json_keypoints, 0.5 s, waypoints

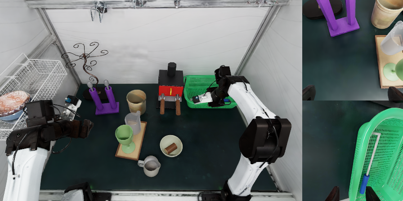R 445 -294 166, 36 5 -93, 92 14 37, 35. L 250 319 259, 66 -14 -74, -21 -98 -1, 94. Camera -78 14 792, 65 1 -76, 1 -100 -1
{"right": {"points": [401.6, -298.9, 277.3, 419.8, -297.4, 155.5, 470.7, -289.6, 175.8]}, "left": {"points": [171.1, 335.4, 348.1, 238.3, 263.4, 259.1, 262.2, 374.5, 259.9]}}

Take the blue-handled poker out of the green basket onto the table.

{"right": {"points": [504.4, -365.8, 253.3, 540.2, -396.9, 139.6, 588.8, -392.2, 167.5]}, "left": {"points": [171.2, 335.4, 348.3, 238.5, 263.6, 259.2, 262.4, 374.4, 260.1]}}
